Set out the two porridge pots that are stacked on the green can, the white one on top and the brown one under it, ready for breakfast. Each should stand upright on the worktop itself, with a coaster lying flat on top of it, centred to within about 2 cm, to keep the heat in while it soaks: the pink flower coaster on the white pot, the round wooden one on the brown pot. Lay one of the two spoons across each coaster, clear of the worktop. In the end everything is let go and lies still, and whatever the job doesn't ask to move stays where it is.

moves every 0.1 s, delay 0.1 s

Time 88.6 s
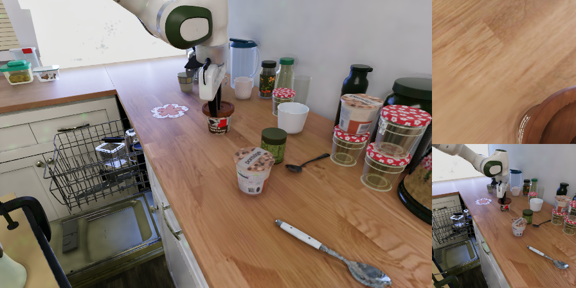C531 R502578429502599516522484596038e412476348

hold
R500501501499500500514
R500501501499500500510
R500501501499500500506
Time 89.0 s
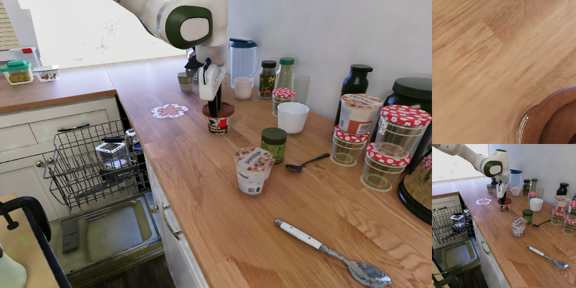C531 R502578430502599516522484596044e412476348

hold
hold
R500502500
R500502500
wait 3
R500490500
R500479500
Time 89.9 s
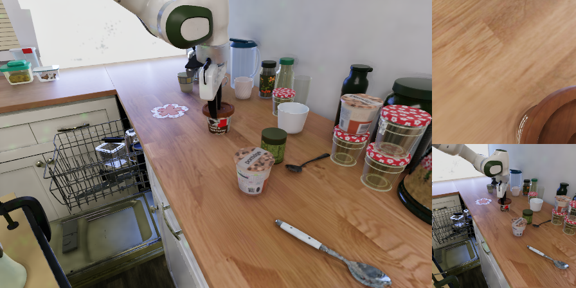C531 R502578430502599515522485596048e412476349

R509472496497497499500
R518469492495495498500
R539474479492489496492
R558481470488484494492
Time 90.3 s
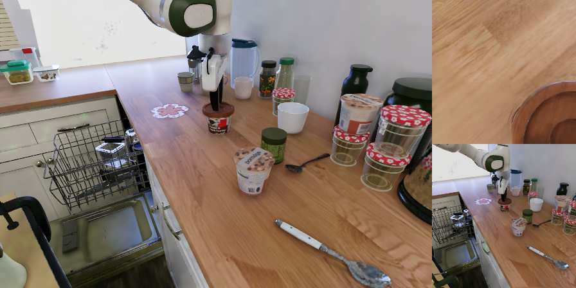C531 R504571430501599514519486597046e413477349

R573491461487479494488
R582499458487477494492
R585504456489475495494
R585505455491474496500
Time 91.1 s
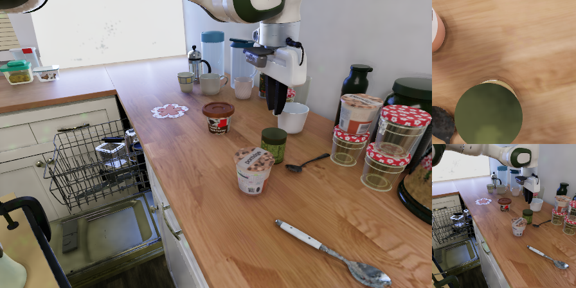C531 R545567404506600501469501595031e433491352

R558505459500478498500
R546508468501484498500
R529507484501491498500
R515503496501495499500
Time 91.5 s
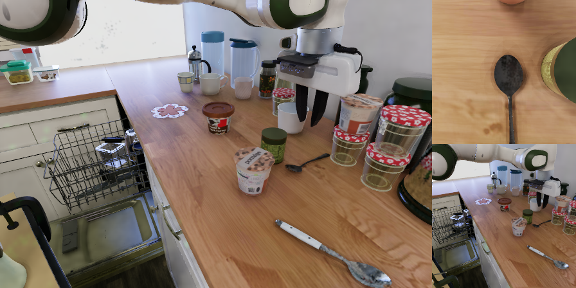C531 R562569390507600501449503586031e443500349

R506498503
R503495504
R502495501
R503496499
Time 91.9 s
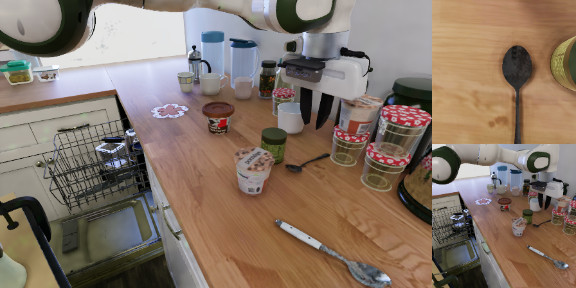C531 R564570390508600502447502584031e445503348

R503498498
R503498498
R503498498
R503498498
R503498498
R503498498
R503499497
R503499497
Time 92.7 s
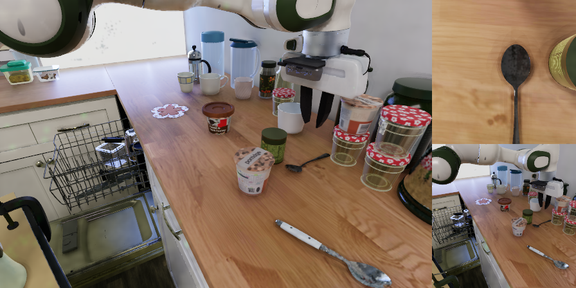C531 R564569390508600503446502584031e445503348

R502500497
R501501498
hold
hold
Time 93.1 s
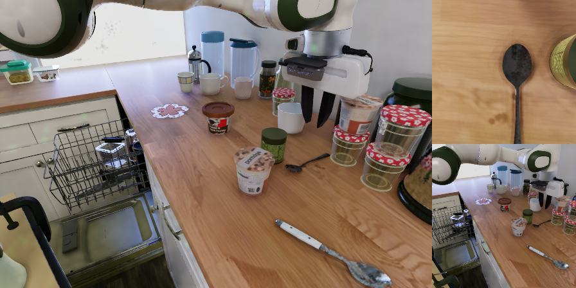C531 R564569390508600503446501584031e446503348

R501501498
R501500498
R501500498
R501500498
R501500498
R501500498
R501500498
R501500498
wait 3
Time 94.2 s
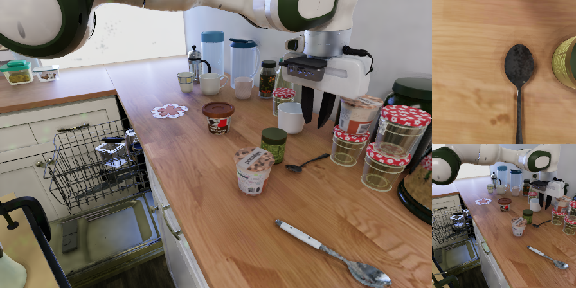C531 R564569389508600503446502584031e446503348

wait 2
R497510496
R495520491500501501500
R492536486499501504500
R489548483498501506500
R490553485498501506500
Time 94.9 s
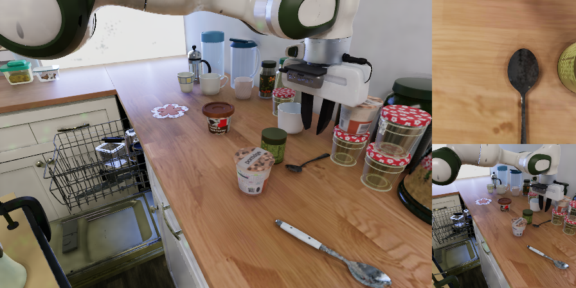C531 R563575387505600501447502585031e446504347

R492555489499501505500
R495545494
R496535498
R497525500
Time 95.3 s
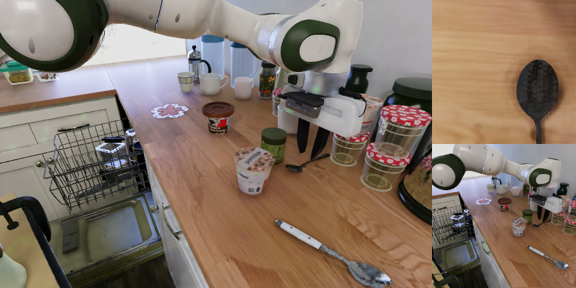C531 R562589384500600500448500585031e449507347

R496519500
R496511499
R496506498e499494494
R496503498e498493494
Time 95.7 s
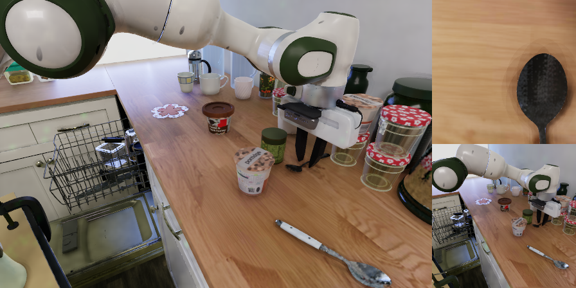C531 R562596384499600500448500585031e450509347

R497501498
R497501498
R496501499
R496501500
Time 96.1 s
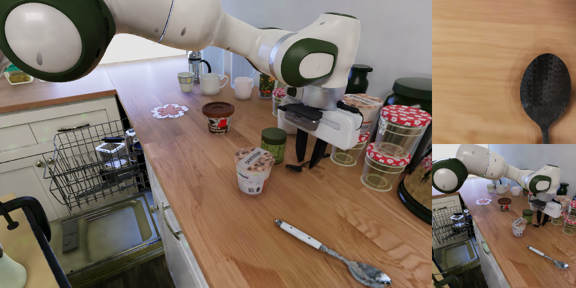C531 R562596384499600500447499585031e450509346

R496501500
R496501499
R496501499
R496501499
R496501499
R496501499
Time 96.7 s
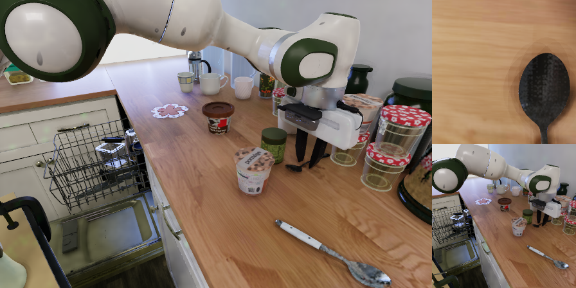C531 R562596384499600500447499585031e450509346

R496501498
R495500498
R495498498
R495498498
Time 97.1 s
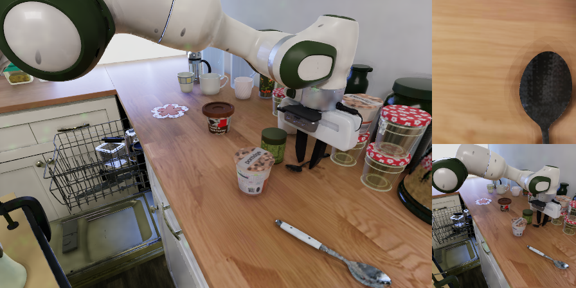C531 R562597384500600501447500585031e450509346

R496498499
R496498499
R497498499
R497498499
R497498499
R497498499
R496498499
R497498499
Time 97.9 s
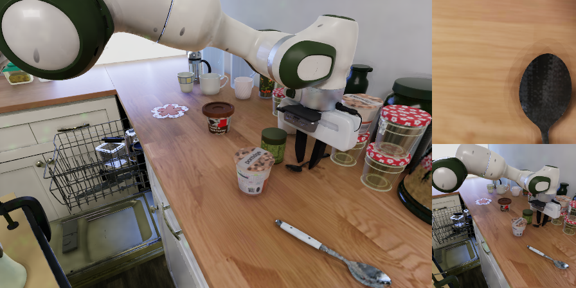C531 R562597384500600500447500585031e450508346

R497498499
R498498500499500500495
R499498500499500500495
R499499500500500500495
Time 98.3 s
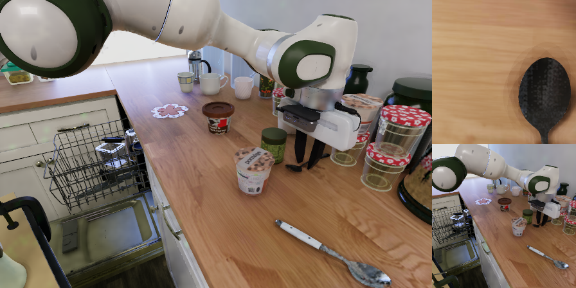C531 R561597384500600500448500585028e449508346

R499499500500500500495
R499499500500500500495
R499499500500500500495
R499499500500500500495
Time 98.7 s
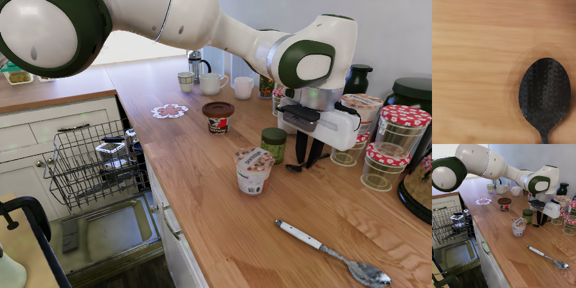C531 R561597384500600500447500585022e449508346

R499499500500500500495
R499499500500500500495
R499499500500500500495
R500499501500500500495
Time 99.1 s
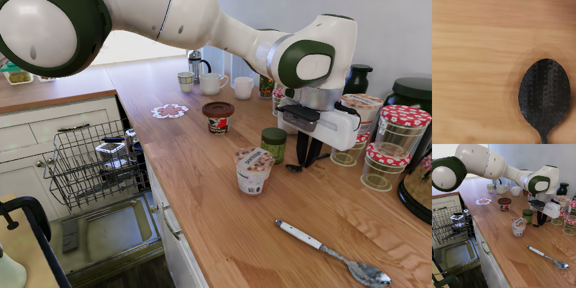C531 R561596383500600500447500585014e449507346

R500499501500500500495
R500500501500500500495
R500500501500500500495
R500500501500500500495
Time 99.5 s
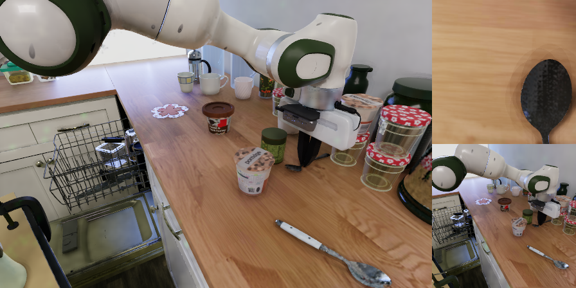C531 R561596383500600500447500585008e449507346

R500500501500500500495
R500500501500500500495
R500500501500500500508
hold
hold
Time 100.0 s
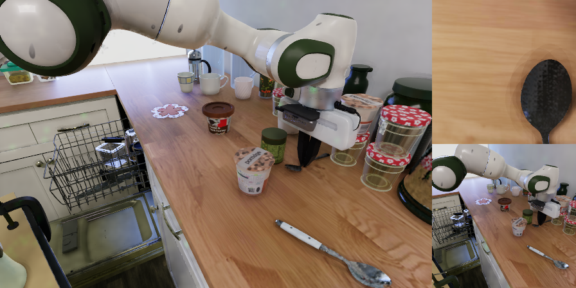C531 R561596384500600500447500585008e449507346

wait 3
R498489501
R495479502
R491465504
R486455504
R480441507
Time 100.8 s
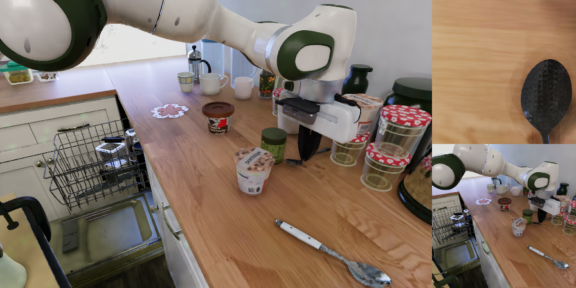C531 R561591385501600501447500585008e448505346

R476430509
R472430519
R470433528
R465453544
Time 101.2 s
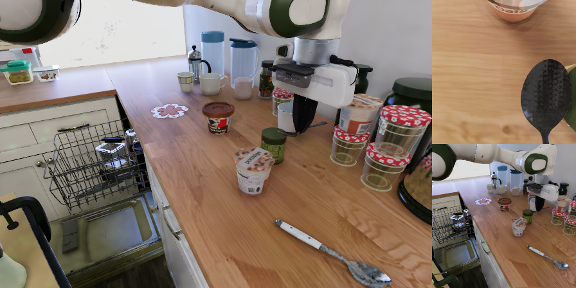C531 R554571389501600501448500585008e442497346

R461473556
R454494562
R448509563
R441516559
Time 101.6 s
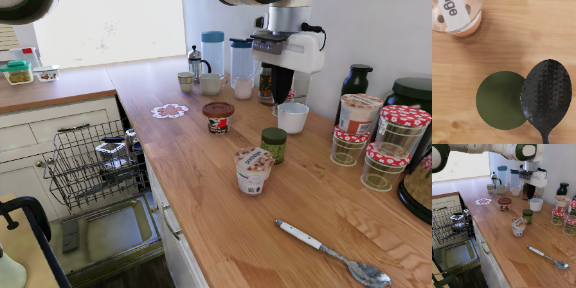C531 R542560407501600501448499585008e435492350

R438516555
R434513551
R432510547
R435510540
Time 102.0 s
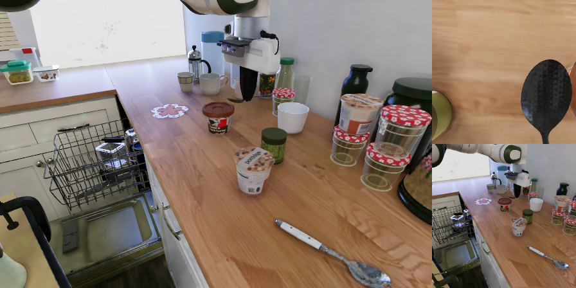C531 R523566427499600500448499585008e428488354

R440511535
R459515521
R476518510
R493520500
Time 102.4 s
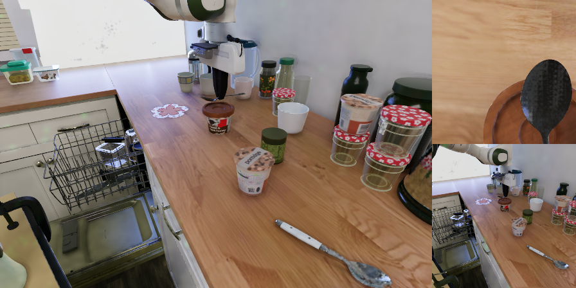C531 R505570439499600500447499585008e421484356

R502520496e506502496
R505513496
R505507498
R505502500
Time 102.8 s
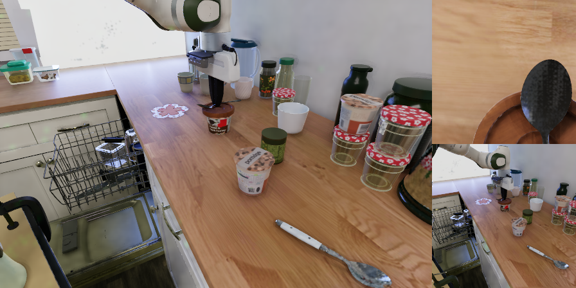C531 R503575439499600499447500585008e421483355

R505500501
R505500501
R505500501
R505500501
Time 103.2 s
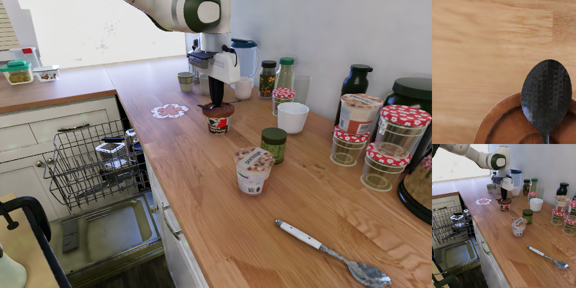C531 R503575438500600500447500585008e421483355

R504500501
R503500501
R502501502
R502501502
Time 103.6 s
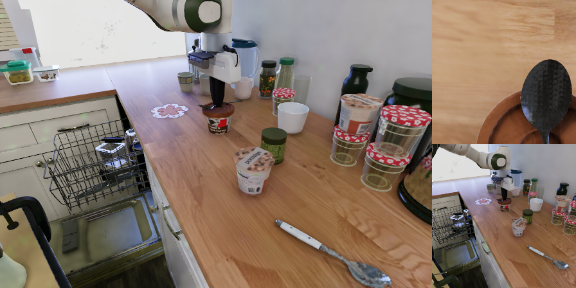C531 R504575438500600500447500585008e421483354

R502501502
R502501502
R502501502
R502501502
R502501502
R502501502
R502501502
R502500502
R502500502
R502499501
R502499501
R502499501
R501499501
R501499502
R501499502500500500516
R501499501500500500516
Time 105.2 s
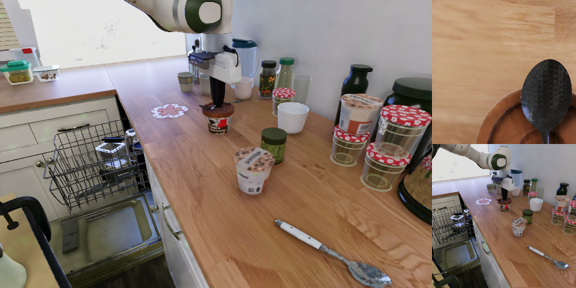C531 R504576438500600500448500585011e422484355

R501499501500500500509
hold
hold
hold
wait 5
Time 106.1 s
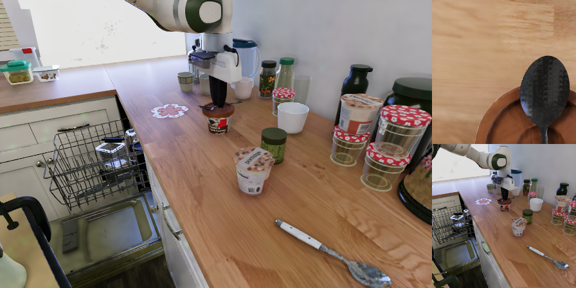C531 R504575439500600500448500585023e422484355

R499489499
R499478499
R494465504499498501500
R489455508500495501500
R474460524500487500525
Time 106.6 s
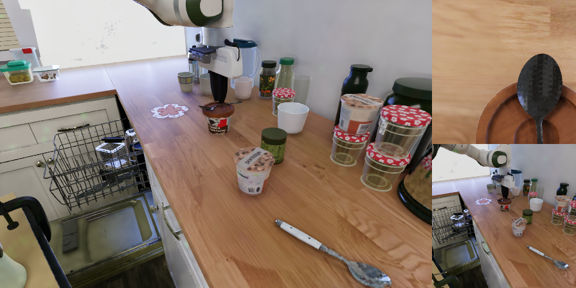C531 R505572439500600500448500585023e422484355

R462469537501480500525
R450487549501474500529
R445501556501471500518
R445514559500469500524
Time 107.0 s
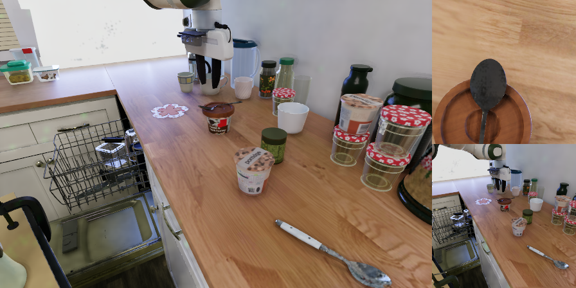C531 R495562452500600503434498575059e420484357

R449522561501469500517
R454528563501469499508
R457530565502470499500
R458532566503470499500
